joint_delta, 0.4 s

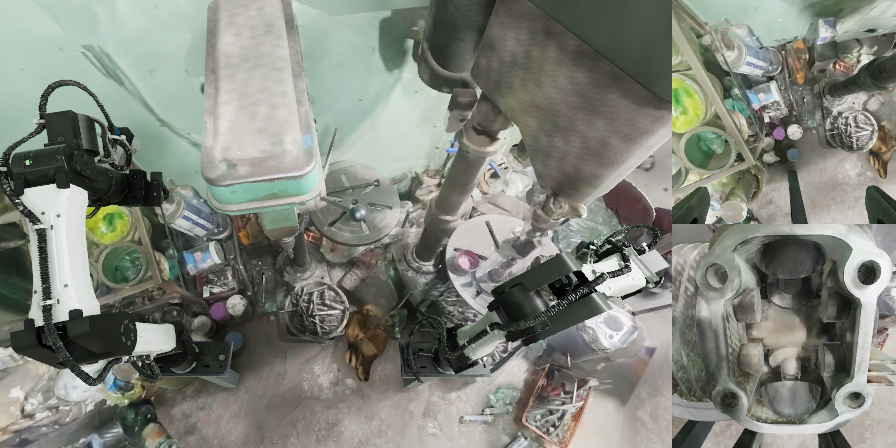R joints -70 91 65 -55 -9 -48, 135 -588 85, 21 -8 -98, -35 -94 0, 33. L joints 13 78 98 -84 7 12, 276 356 296, 44 -2 -90, 0 -100 2, 94. Camera -148 -45 914, 50 0 -87, 0 -100 1

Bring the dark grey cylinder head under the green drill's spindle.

R522269476407582631480
